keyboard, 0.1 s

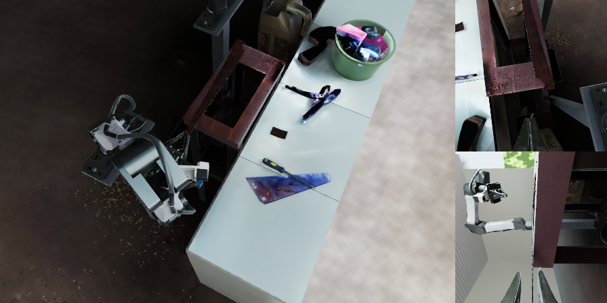R -106 834 468, 47 0 88, -1 100 1, 16. L 120 698 832, -36 82 -45, -79 -1 61, 0. Camera 876, 1 89 45, 100 -1 0

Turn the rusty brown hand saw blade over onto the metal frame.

R> x3
